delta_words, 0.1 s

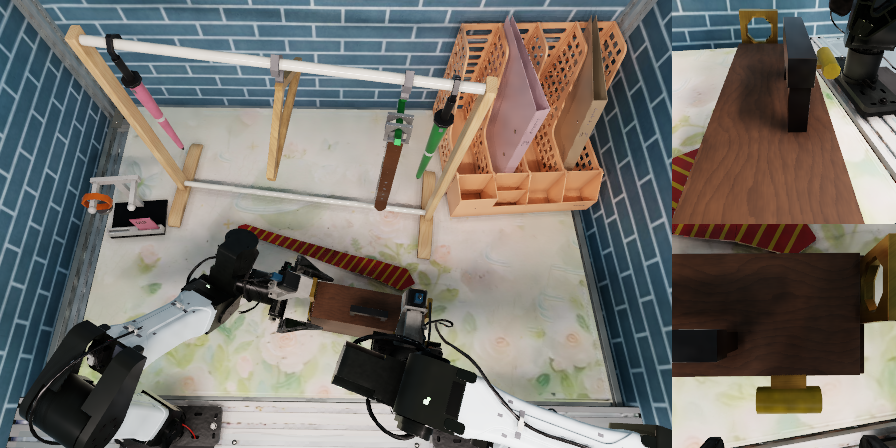R 110 729 81, 8 90 42, 98 0 -18, 57. L -25 782 166, 96 20 -21, -21 -2 -98, 91. Camera 922, 0 92 38, 100 0 0

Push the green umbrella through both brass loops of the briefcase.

R right 8 up 48 away 23 tipaway 5 ccw 2 tipright 4 close 19 L right 1 down 2 away 6 tipaway 1 ccw 2 tipleft 1 close 3
